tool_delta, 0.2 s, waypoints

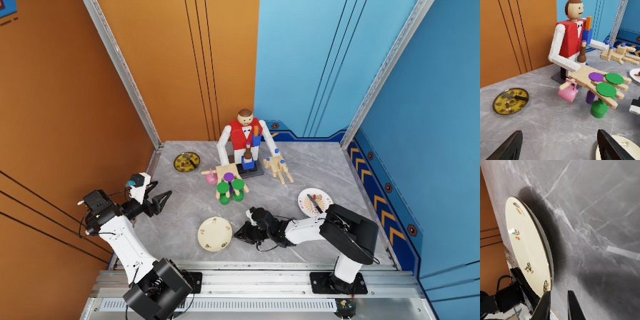R -16 854 293, -77 63 9, 62 78 -9, 17. L -283 601 374, 55 24 80, 82 1 -57, 71. Camera 885, -1 77 64, 100 1 0

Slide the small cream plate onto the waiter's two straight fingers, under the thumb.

R504490517502502501501 L499501501501499500499
